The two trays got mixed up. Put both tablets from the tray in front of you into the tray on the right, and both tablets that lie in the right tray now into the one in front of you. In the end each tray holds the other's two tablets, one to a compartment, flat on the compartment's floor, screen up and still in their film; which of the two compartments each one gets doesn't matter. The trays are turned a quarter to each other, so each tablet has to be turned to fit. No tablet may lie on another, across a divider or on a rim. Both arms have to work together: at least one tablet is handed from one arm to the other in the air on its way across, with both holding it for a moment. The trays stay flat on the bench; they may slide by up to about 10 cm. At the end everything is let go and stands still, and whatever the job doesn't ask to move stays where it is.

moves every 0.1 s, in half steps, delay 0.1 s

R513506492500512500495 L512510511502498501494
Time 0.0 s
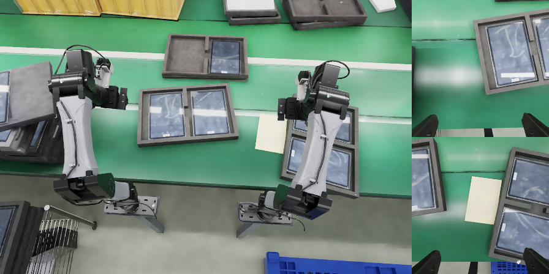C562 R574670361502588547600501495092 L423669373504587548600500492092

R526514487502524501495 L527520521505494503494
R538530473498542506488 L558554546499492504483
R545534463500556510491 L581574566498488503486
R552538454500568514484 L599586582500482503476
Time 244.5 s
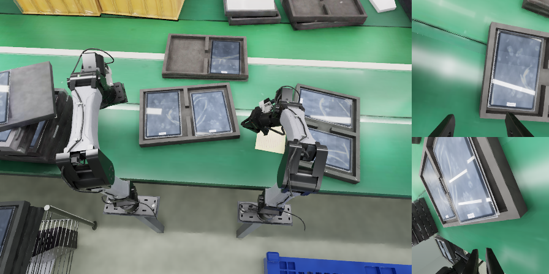C562 R536713375433571524564571471010 L418686386501590544598490518057

R357522478507424529500 L496450463512550518500
R370530477504430529500 L500472483508530513500
R407544479504450525491 L503476492509518509500
R438552484505466521491 L503476492509510504500
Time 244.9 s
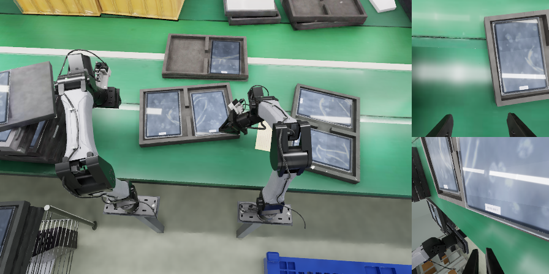C562 R515721372423564497564576496005 L416682381503589545600498496059

R466542489505480518500 L503476492509508504500
R477538491504488515500 L503476492509506501500
R486518495502492511500 L502476494509506501500
R492500497501496508500 L503476492509504501500
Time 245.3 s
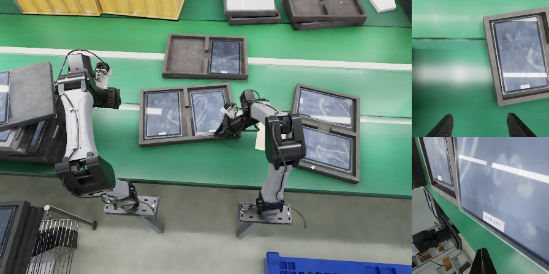C562 R511727371422562492562578503000 L416682381503589545600499494059

R491494499501496508500 L503476492509504501500
R491494496499496509500 L503476492509504501500
R488494496499494509500 L503476492509504501500
R488494496499494509500 L502476494509504501500
R488494496501494508500 L502476494509504501500
R488494496501496508500 L503476492509504501500
R488494496500496510500 L502476494509504501500
R488494496499496509500 L502476494509504501500
R489494495499496509500 L502476494509502501500
R489494495499496509500 L503476492509502501500
R489494495499496509500 L502476494509502501500
R489494495499496509500 L502476494509502501500
R489494495499496509500 L502476494509502501500
R500506500494500508500 L502476494509502501500
R513518506491504506500 L503476492509502501500
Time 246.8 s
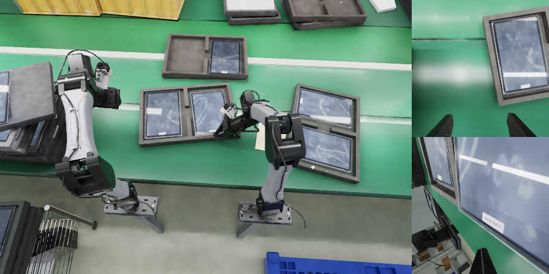C562 R510727371422562492561579505000 L416682381503589545600500493060

R520526509489506505500 L502476494509502501500
R524528512489508502500 L503476495509502501500
R515524506490506503500 L503476495509502501500
R506522502492502501500 L502476494509502501500
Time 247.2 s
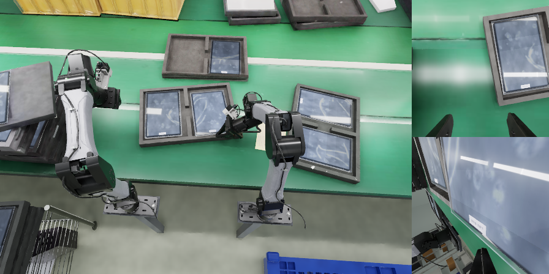C562 R513730372421560492561579499000 L416682381503589545600500493060

R501522498492500501500 L502476494509502501500
R501522498489500502500 L502476494509502501500
R501516498492500501500 L503476495509502501500
R502512501 L503476495509502501500
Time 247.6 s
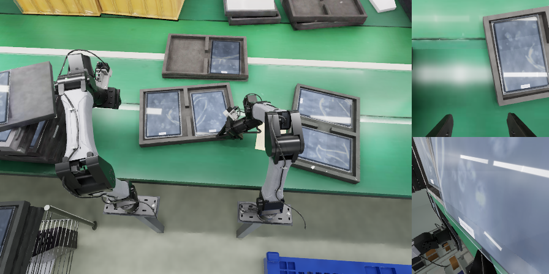C562 R514733372420560490560580497000 L416682381503589545600500493060

R503510500 L503478495507502500500
R503510500 L502482497507502500500
R503510500 L502482497506502499500
R503510500 L502484497506502499500
R503510500 L502484497506502499500
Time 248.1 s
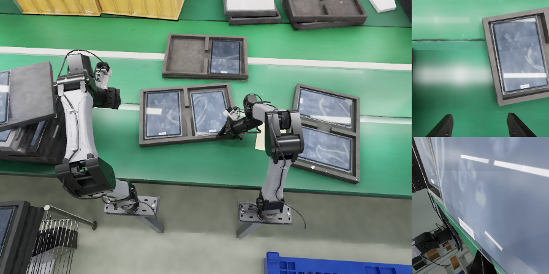C562 R513733372420559490560580497000 L416681381504589546600500493060

R503510500 L501484496
R503510500 L501484496
R503510500 L501484496
R503510500 L500484497
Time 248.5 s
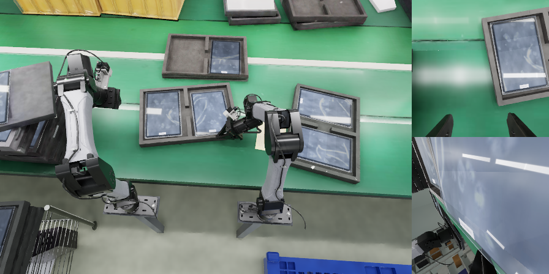C562 R513733372419558489559581495000 L416681381504589546600499492060

R503510500 L500484497
R503510500 L500484497
R503506517510502497500 L500484497
R503502534518502498500 L500484497
R502498546523502499500 L501486496
R500496556530502499500 L501488496
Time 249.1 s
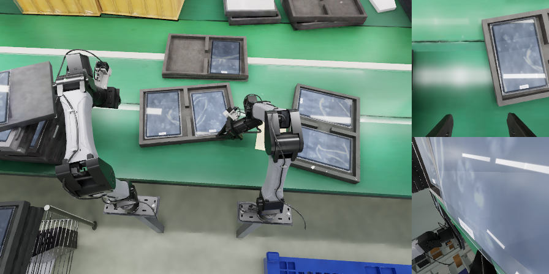C562 R513733372419558489559581495000 L416680381504588547600499492060

R500494566534502500500 L501494496
R499492570540502499500
R499490578544502499500
R500488580546502501500
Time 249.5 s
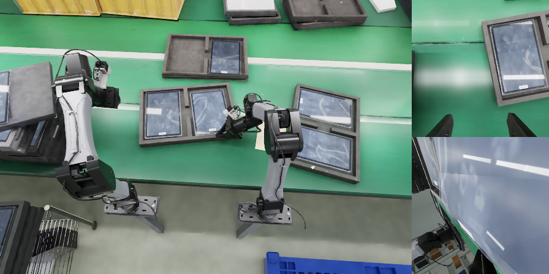C562 R513733374419558491558581498000 L416679381504588548600500492060

R500484566537502499500
R501482544524502500500
R502482526516502501500
R499482519513502502500
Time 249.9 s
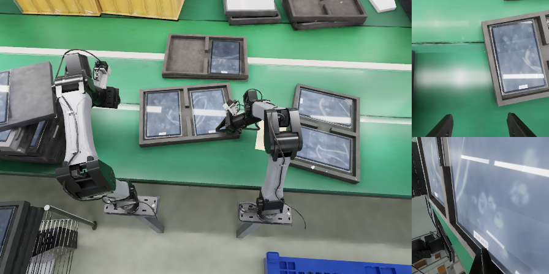C562 R513733381420560499559580508000 L416679381504588548600500492060

R499482516510502502500
R498482513508502503500
R499482512508502503500
R500482510508502503500
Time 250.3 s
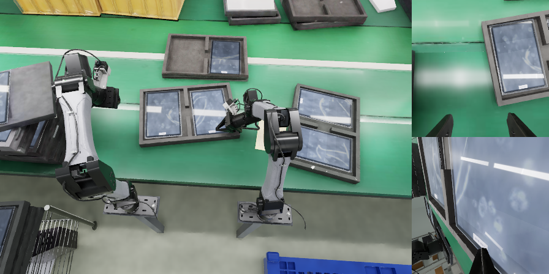C562 R513733382420560501560580510000 L416679381504588548600500492060

R499482509508502503500
R499482509508502503500
R499482509506502502500
R500482507505500503500
R500482507505500503500
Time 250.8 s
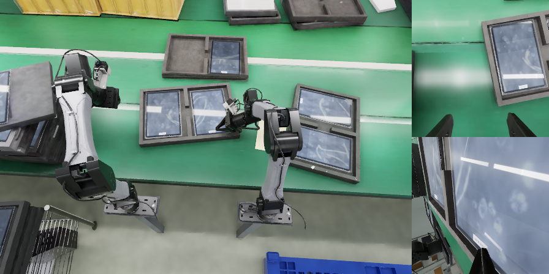C562 R513733382420560501560580510000 L416679381504588548600500492060

R500482507505502503500
R499480509507502505500
R499480509507502505500
R503454510509502504500
R506430512511502505500
R516404511512502501514
R526384508512502496505
R551362487517506483506
R572354467521512471500
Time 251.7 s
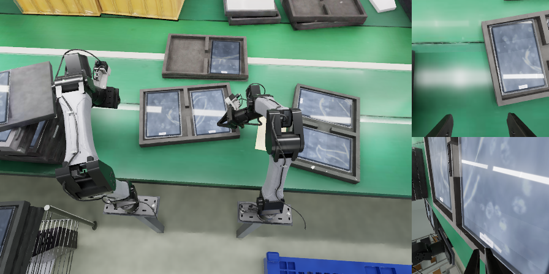C562 R516726385421561504561578511006 L416679381504588548600500492060

R598356447524518456516
R614366438524522446513
R626378432525524437518
R631388428523526433512
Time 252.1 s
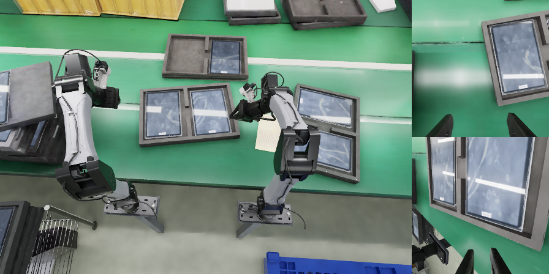C562 R531707381436575520577562514022 L416679381504588548600500492060

R639388424523528428519
R646386421526530425514
R642388424525530427518
R634394423525528430512
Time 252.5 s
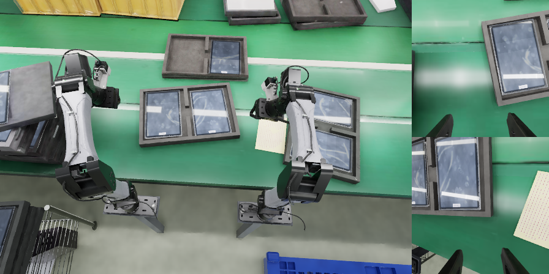C562 R551690373468587537595531507046 L416679381504588548600500492060

R608414437520522441511
R585432445516518453505
R546458469511510471500
R521476488509504487500
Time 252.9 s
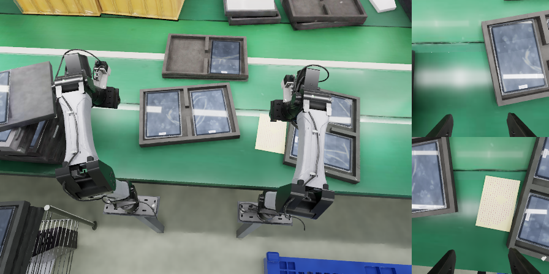C562 R567680366496589545600505499059 L416679381504588548600500492060

R507480493510502492500
R505478493511502495500
R505478493511502495500
R503478495511502495500
R503478495511502495500
R503478495511502495500
R503478495511502495500
R503478495511502495500
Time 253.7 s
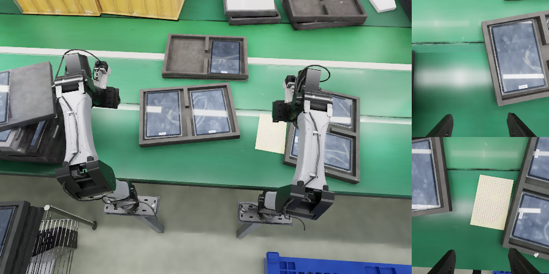C562 R568680366499589545600502498059 L416679381504588548600500492060

R502478494510502497500
R501480496510502497500
R500484497508502499500
R500490500506500499500
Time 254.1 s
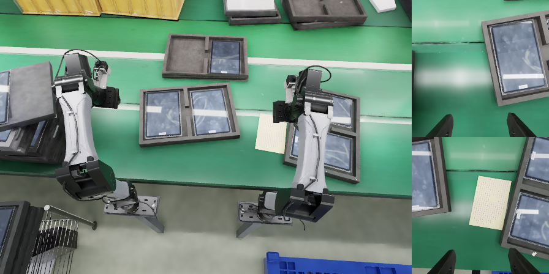C562 R568678365500588547600501498059 L416679381504588548600500492060

R502490501
R499490502
R499490502
R499490502
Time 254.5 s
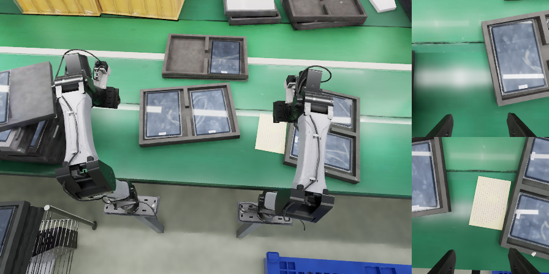C562 R568678365500588547600501498059 L416679381504588548600500492060

R500490500
R500490500
R500492500
R499490502
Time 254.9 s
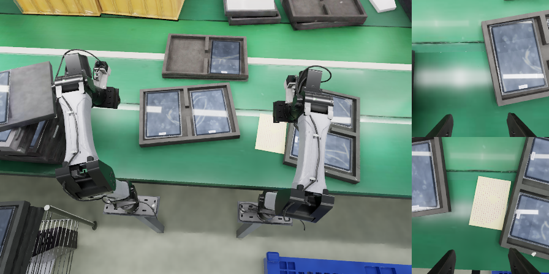C562 R568678365500588547600501498059 L416679380504588548600500492060

R499492502
R499492502
R502492501
R502492501
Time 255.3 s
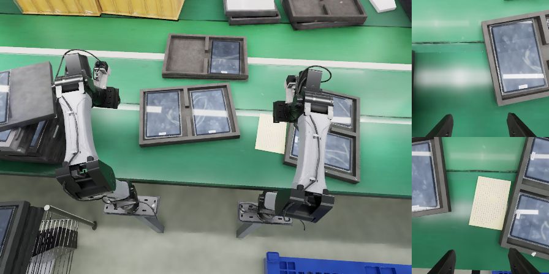C562 R568678365500588547600501498059 L416679380504588548600500492060

R500492500
R499492502
R499492502
R499492502
R502492501
R502492501
R502492501
done
